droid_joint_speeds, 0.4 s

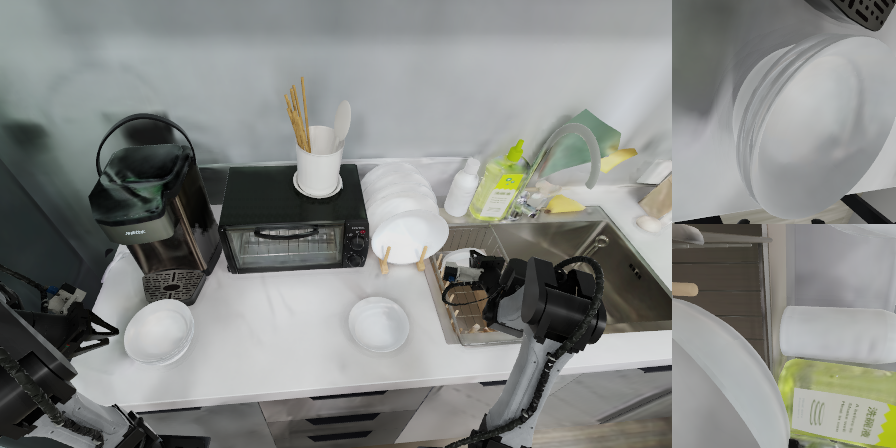R joints -19 124 48 61 -27 -96, 496 -404 58, 96 14 -24, 24 1 97, 6. L joints 55 89 61 -78 32 26, 189 427 121, 31 -49 -82, 46 -68 58, 27. Camera -113 -20 813, 68 0 -73, 3 -100 3

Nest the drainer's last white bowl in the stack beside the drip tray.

[-0.01, -0.39, -0.06, -0.55, -0.01, -0.05, 1.00, -0.51, -0.61, -0.08, -0.06, 0.08, -0.80, 0.65]
